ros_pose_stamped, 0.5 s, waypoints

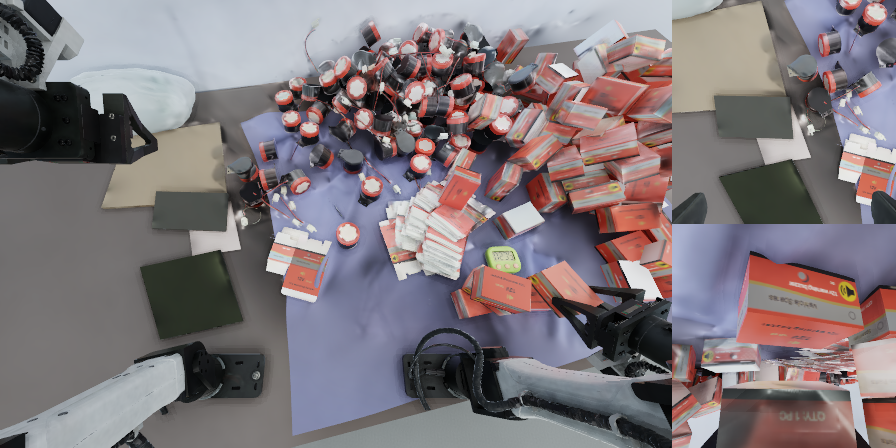R 125 -415 105, 65 28 -71, -37 93 3, 53. L 278 274 317, 50 0 -87, 0 -100 0, 94. Camera 58 -3 561, 41 0 -91, 0 -100 0
right_pose: {position: {x: 0.1249, y: -0.4145, z: 0.1053}, orientation: {x: -0.170, y: 0.909, z: 0.085, w: 0.371}}
right_gripper: {position: 0.0530}
left_pose: {position: {x: 0.2779, y: 0.2737, z: 0.3167}, orientation: {x: 0.967, y: 0.000, z: 0.256, w: 0.001}}
left_gripper: {position: 0.0940}

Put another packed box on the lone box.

right_pose: {position: {x: 0.1249, y: -0.4042, z: 0.0884}, orientation: {x: -0.159, y: 0.889, z: 0.078, w: 0.422}}
right_gripper: {position: 0.0480}
left_pose: {position: {x: 0.2778, y: 0.2736, z: 0.3167}, orientation: {x: 0.967, y: 0.000, z: 0.256, w: 0.002}}
